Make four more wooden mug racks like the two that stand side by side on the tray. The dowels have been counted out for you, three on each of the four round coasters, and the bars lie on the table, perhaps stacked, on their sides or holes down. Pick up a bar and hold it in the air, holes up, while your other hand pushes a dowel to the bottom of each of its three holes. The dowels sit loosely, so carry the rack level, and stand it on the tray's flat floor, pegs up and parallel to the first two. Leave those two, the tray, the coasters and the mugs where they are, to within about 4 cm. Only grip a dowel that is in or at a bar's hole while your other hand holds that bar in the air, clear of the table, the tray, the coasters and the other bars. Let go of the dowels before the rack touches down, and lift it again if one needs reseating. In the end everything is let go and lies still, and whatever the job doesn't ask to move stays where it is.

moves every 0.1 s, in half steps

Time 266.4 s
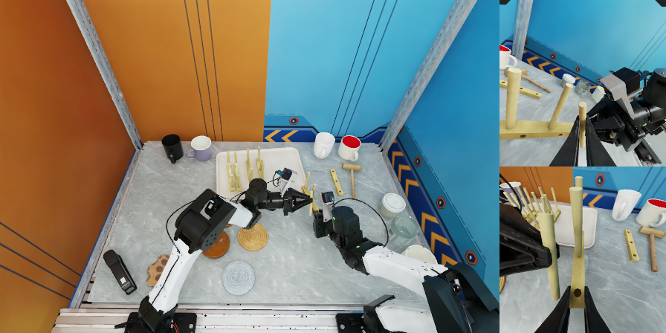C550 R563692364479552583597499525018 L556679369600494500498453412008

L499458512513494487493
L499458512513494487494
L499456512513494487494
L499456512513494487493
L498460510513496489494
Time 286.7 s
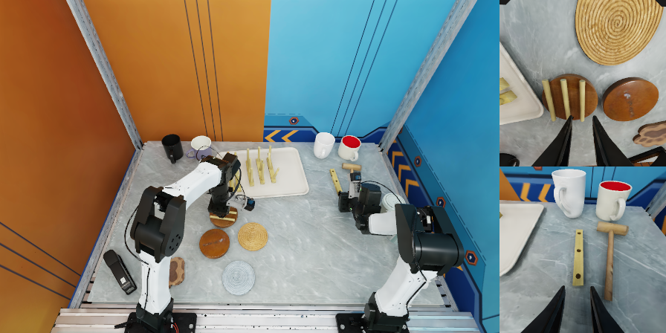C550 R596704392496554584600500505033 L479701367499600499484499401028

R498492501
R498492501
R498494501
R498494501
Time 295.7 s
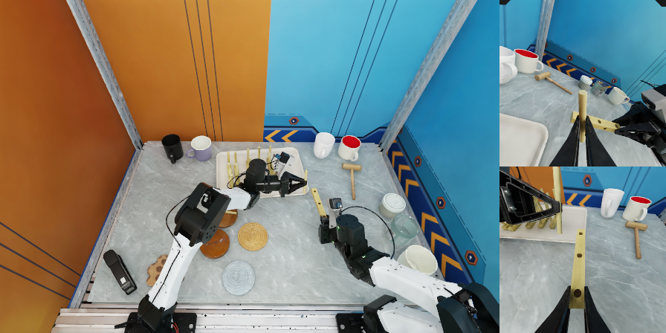C550 R568692359486550586599499516017 L554681388600503507508455411008

L526472507511496486494
L529468508513496487494
L529468508514496488493
L524468508513496489493
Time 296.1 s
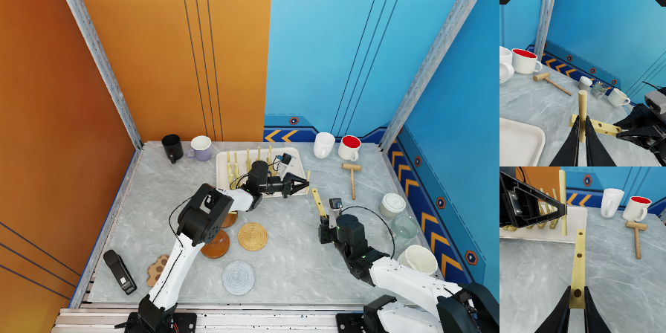C550 R568692359486550586599499516017 L556681387600502507507455411008

L518470509513496489494
L513470509511496490493
L512470510512496492493
L512472510512496492493
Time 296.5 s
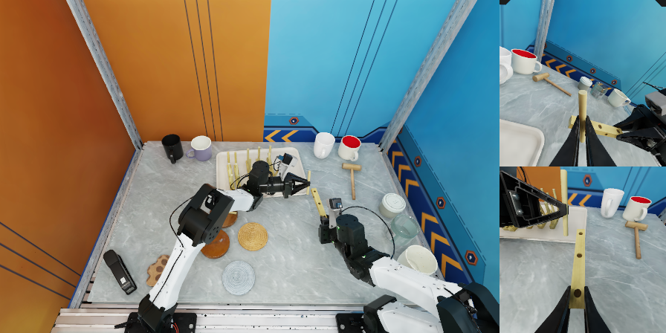C550 R568692359486550585599499516017 L557681387600502508508455411008

L512472510513496491494
L510474506512498492493
L508484503508498494493
L504492500
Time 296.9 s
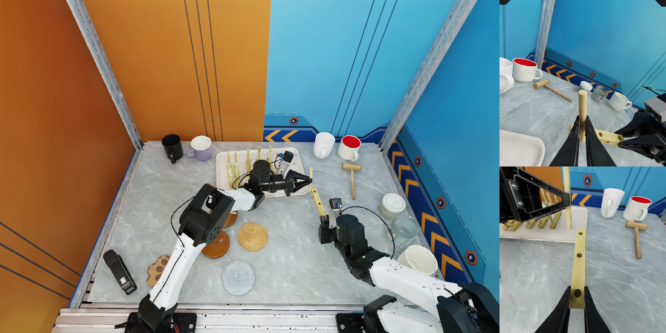C550 R568692359486550585599499517017 L558677388600498509507459409008

hold
hold
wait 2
L512504496
L525506492501504502493
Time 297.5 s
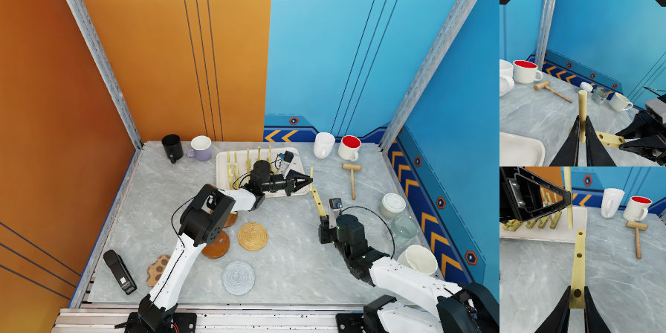C550 R568692359486550585599499517017 L559677388600497509507460408008

L530508492
L528514493
L514524497
L504530503
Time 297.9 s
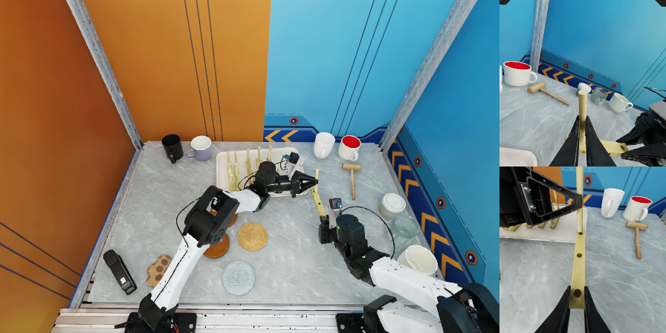C550 R568692359486550585599499517017 L563678387600496507505461408008

L497536504
L497534504
L497524504
L496522502
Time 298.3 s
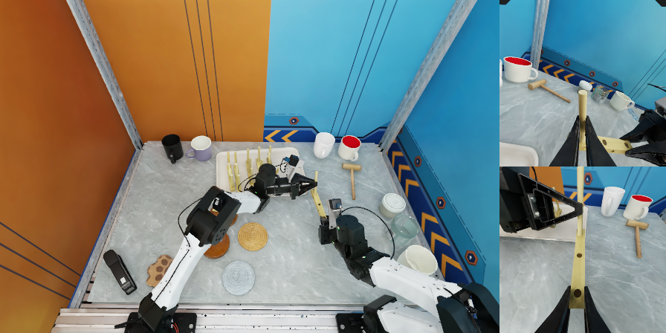C550 R568693359486551585599499517017 L563681387600497507505461408008

R499494503 L496524502
R497494504 L496524502
R499494503 L497524504
R500494504 L497524504
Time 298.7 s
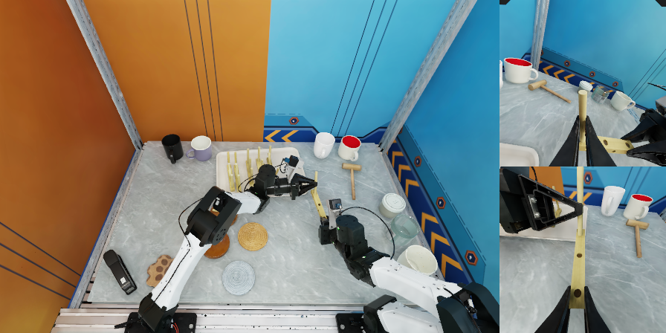C550 R568693359486551585599499517017 L563681387600496507505462408008

R500494504 L498522505
R497494504 L496520506496498504494
R497494504 L495520507496500504494
R497494504 L493518508496500504494
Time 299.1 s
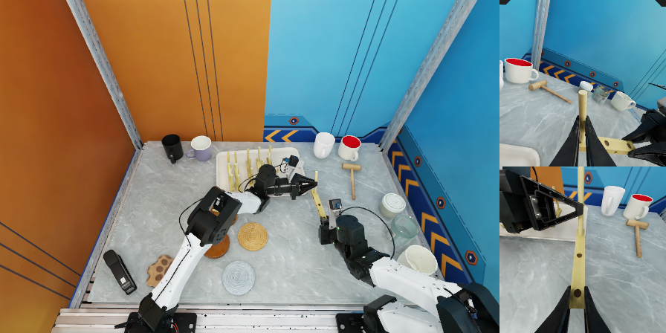C550 R568693359486551585599498517017 L563681388600496507505462408008

R500494504 L493518508496500504494
R497494504 L494520505496500504494
R497494504 L493520508496500504494
R497494504 L494518510496500504494
R499494503 L492520511496500504494
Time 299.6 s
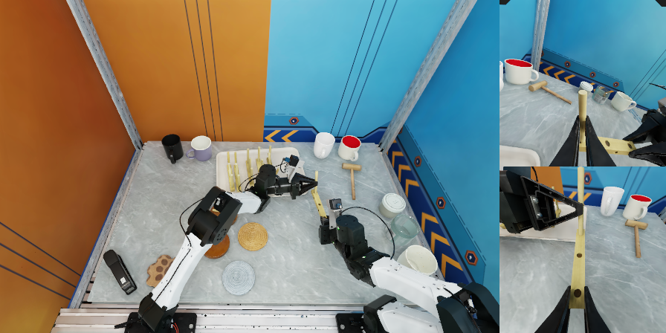C550 R568693359487551585599498516017 L564681388600495507505462407008

R497494504 L491520509494500505494
R497496504 L490520507494500505494
R496496502 L490520507494500505494
R496496502 L490520507494500505494
R499496503 L492520506494500505494
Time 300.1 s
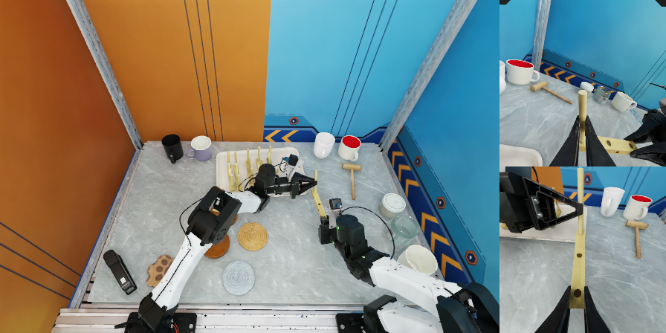C550 R568693359486551585599499517017 L563681389600495508505462407008

L494520505494500505494
L496518502494500505494
L498518501496500504494
R501496502 L498514501
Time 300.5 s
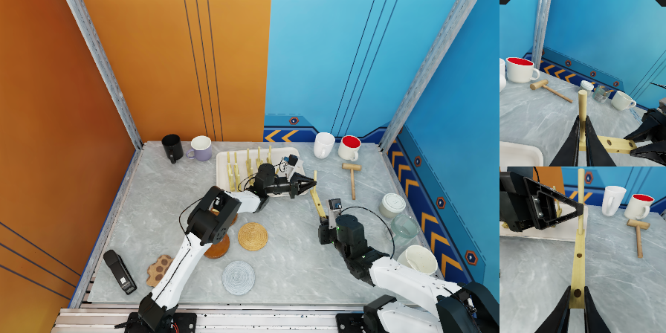C550 R568693359486551585598499517017 L563682389600496507505461408008

R501494502 L498514501
R501494502 L498512501
R502494504 L498510501
R502494504 L499510503
R502494504 L499508503
R499494503 L499508503
R499492503 L499508503
R500494504 L499508503
R502494504 L499508503
R502492504 L499506503
R502492504 L499506503
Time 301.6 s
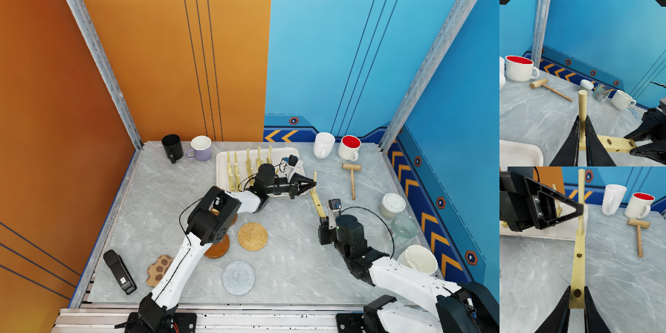C550 R568694359486552584598499517017 L563683389600497507505461408008

R502492504 L499506503
R502492504 L499506503
R500492504 L499504503
R500492504 L500504500501498502494
R499492503 L499504498505498502494
R502492504 L500500491518498504494
R502492504 L500500487528498506494
R501494502 L501498484535498507494
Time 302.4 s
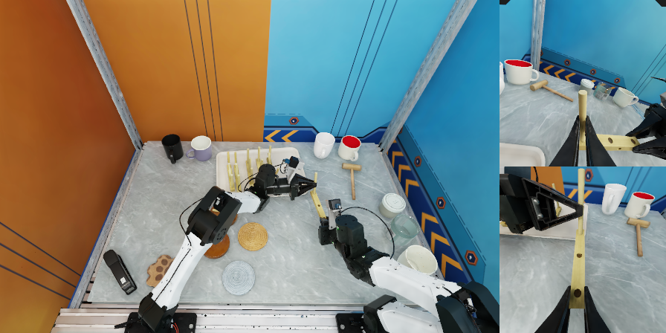C550 R568694358486552584599498517017 L563683388600497506504469405008

R497490504 L500494482538498508494
R497490504 L500490482539496507494
R498490505 L500488482538496508494
R498490505 L504484485535496507494
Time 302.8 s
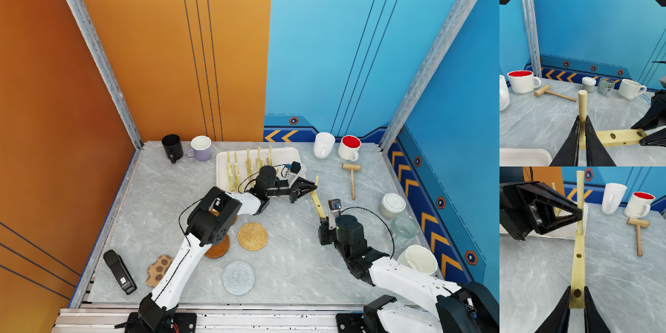C550 R568694358486552584598498517017 L563684386600499505505488401008

R500490504 L506482486532498506494
R499492503 L505482488522498504494
R499494503 L504484491513498504494
R496494502 L504486494504496504494
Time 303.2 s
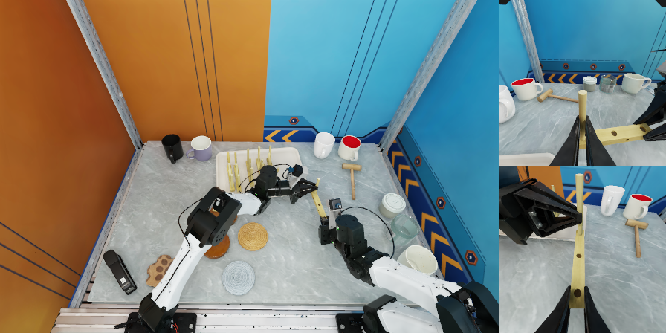C550 R568693359487551585599498516017 L564683385600499505505500400008

R496496502 L502486495
R496496500 L502486495
R498496501 L502488495
L502488495
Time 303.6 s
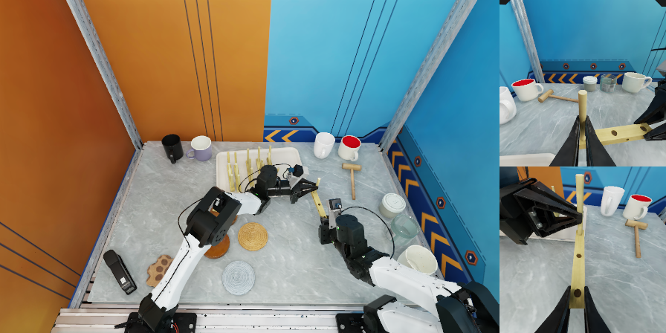C550 R568693359487551585599498516018 L564683385600500505505501400008

L502488495
R496498500 L502488495496496502522
R496498500 L502488495496496502522
L501486493498498501517
R503528487487498496490 L503466492
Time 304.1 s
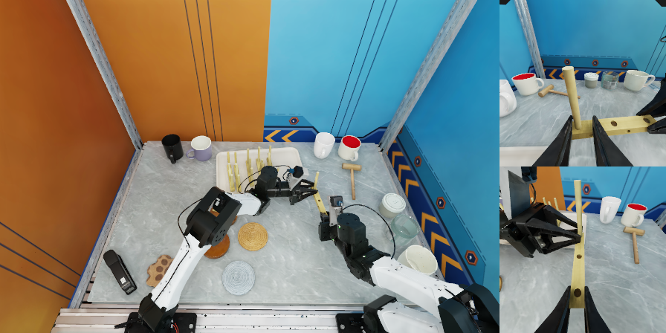C550 R568689361486546588599499516018 L563686385600503507507498400028

R503528487487498497490 L504468491
R503528487489498496490 L504470491504502494500
R501528488489498496490 L487470488504504498500
R501528488488498495490 L467470488506504504500
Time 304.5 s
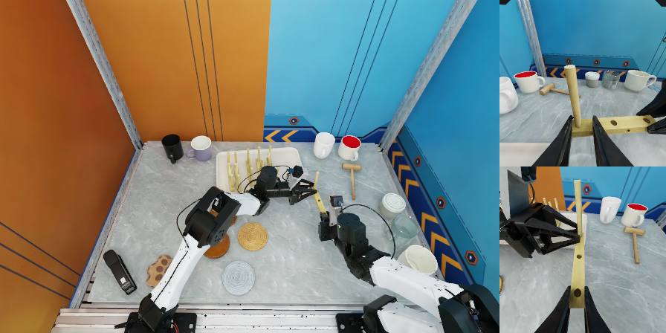C550 R568689361486546588599500516018 L562686385599505509509496400028

R504528489488498495490 L445470483507506514500
R504528489489498496490 L425468484509508522500
R504528489488498495490 L413466488513512530500
R503528487488498495490 L411464487514514533500
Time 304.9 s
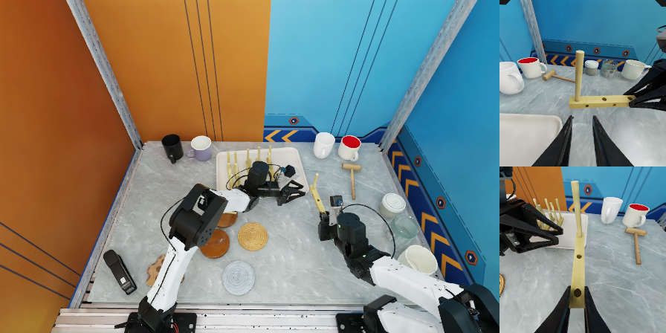C550 R567689361485546587599500517018 L550686383597521509510495401028

R505528488488500495490 L436468483515516526500
R505526488491500496490 L435488477511516530500
R504522491492500497490 L431504474509518536500
R504516494494500496490 L443502479507516528500
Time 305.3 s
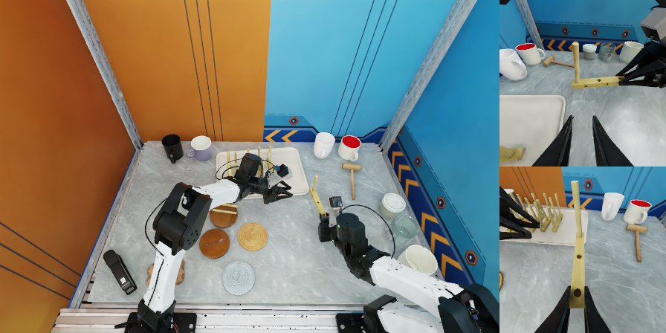C550 R567690360485549586599500517018 L541686381593537506507497400028

R504514494 L436490488511514530500
R503510496 L432480494513514531500
R501504497 L448472499516514523500
L440472501515514526500
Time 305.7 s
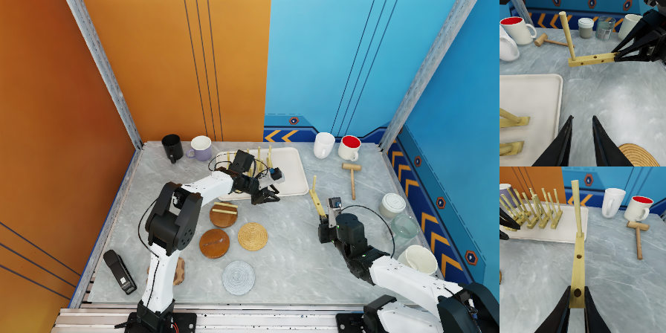C550 R567692359486551585598499517018 L528691379583556501503497400028

L432480498514514533500
L446480500513512525500
L437480500514512529500
L430482499513512531500
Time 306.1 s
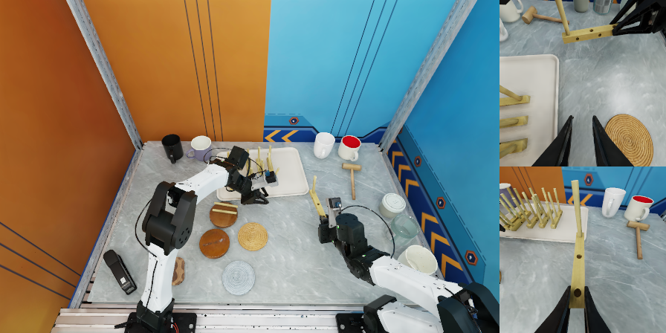C550 R567692359486551585598499517018 L518693377571571497499497400028

L446476505514510524500
L438476506513510527500
L431480505513510531500
L446476509514510524500
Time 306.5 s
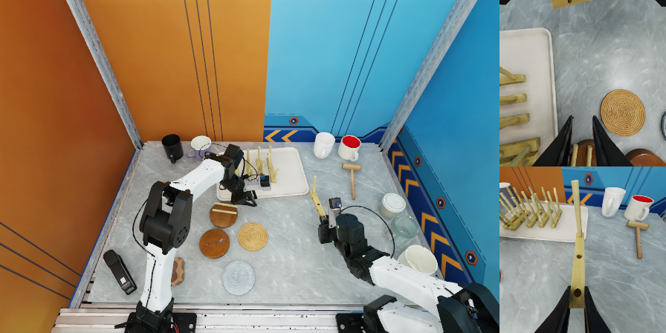C550 R568692359486551585599499517018 L507695375556583496496498400028

L439480508514508529500
L432482507513510534500
L447478511513508525500
L443480515513508530500
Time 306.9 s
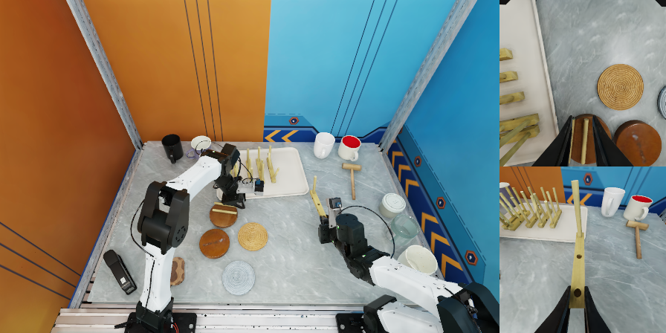C550 R568692359486551585599499517018 L497697374540592495492497400028

L442488513513508531500
L454486514513508525500
L456490515511506526500
L461492515510506524500
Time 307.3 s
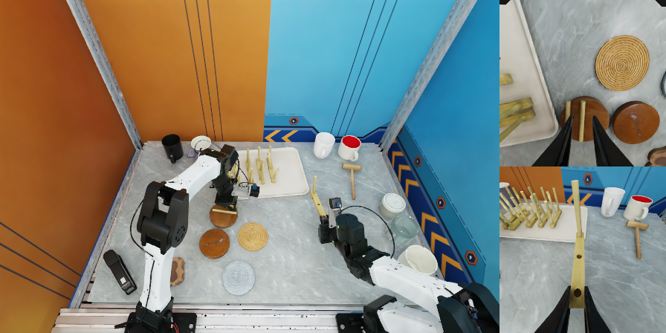C550 R568692359486551585599499517018 L488699373523597494489497401028

L464492518510506524500
L478492518511504517500
L485494519509504513500
L490496516508504512500
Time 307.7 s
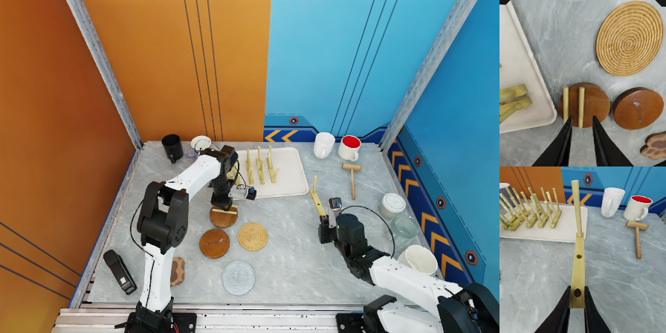C550 R568692359486551585599499517018 L483700373510599496488497401028

L492498515507504510500
L494500514505504511500
L494504514505504511500
L495506512505504511500
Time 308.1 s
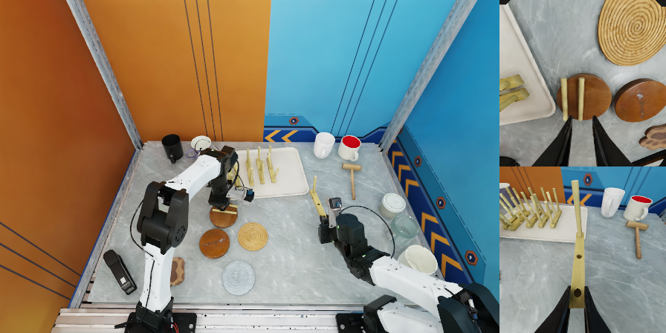C550 R568692359486551585599499517018 L479700373503600497488498401028

L499506512504504507500
L505506511502504504500
L511506508
L513506509
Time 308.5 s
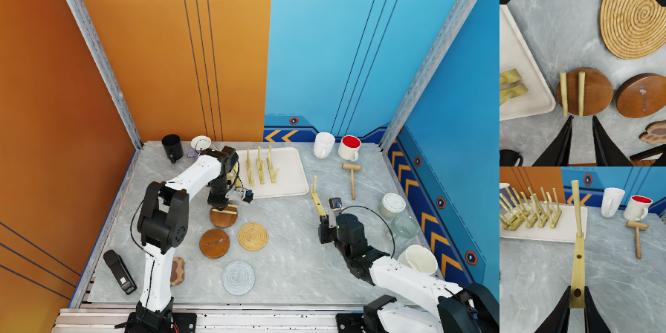C550 R568692359486551585599499517018 L477700374498600499488498401028

L516506510
L518506509
L516504510
L515502508
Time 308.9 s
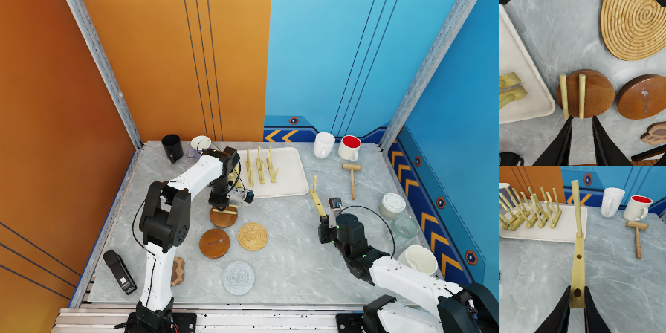C550 R568692359486551585599499517018 L478701374497600498487498401028

L510498506
L509498504
L506500504
L504500504
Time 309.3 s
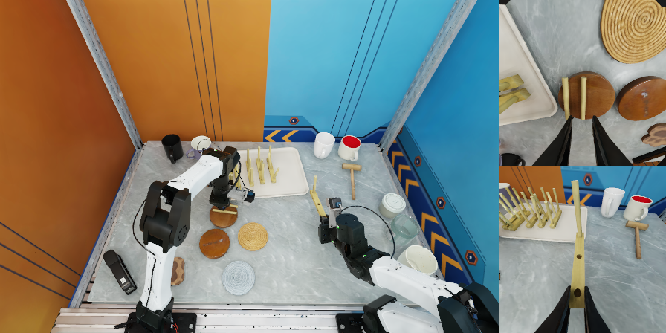C550 R568692359486551585599499517018 L479701374499600498486498401028

L502502504
hold
hold
hold
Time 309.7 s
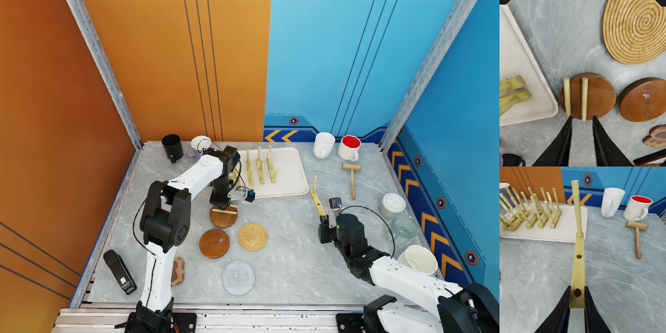C550 R568692359486551585599499517018 L479701375500600499486499401028

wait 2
L496516497
L495528498
L493538495499500498500
L492536493
